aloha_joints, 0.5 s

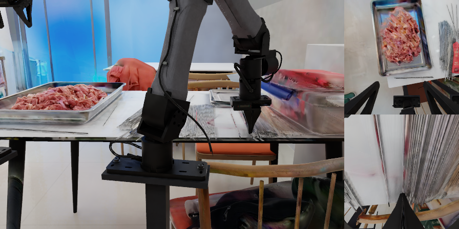R joints -37 107 69 -49 3 -43, 267 -433 15, 0 -6 -100, 10 -99 6, 0. L joints 12 77 100 -85 7 11, 278 268 305, 47 -2 -88, -2 -100 1, 92. Camera -524 -353 262, 95 17 -26, 18 -98 0
[0.203, 1.346, 1.743, -1.476, 0.129, 0.196, 1.00, -0.639, 1.866, 1.197, -0.853, 0.058, -0.745, 0.00]

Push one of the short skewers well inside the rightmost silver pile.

[0.203, 1.346, 1.743, -1.476, 0.129, 0.196, 1.00, -0.626, 1.880, 1.217, -0.903, 0.029, -0.731, 0.02]
